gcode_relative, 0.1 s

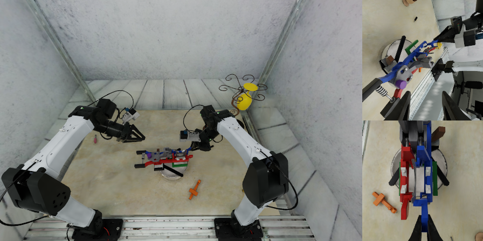R 301 -114 179, -5 51 -86, 100 7 -2, 8. L 300 119 269, 0 -82 -57, -31 -54 78, 38. Camera -55 -55 792, 66 -1 -75, -1 -100 0

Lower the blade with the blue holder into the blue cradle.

T1 G91 G1 X-0.3 Y0.2 Z-1.3 A0.0 B0.0 C0.0 S0.0
T2 G91 G1 X0.0 Y0.0 Z0.0 A0.0 B0.0 C0.0 S39.3
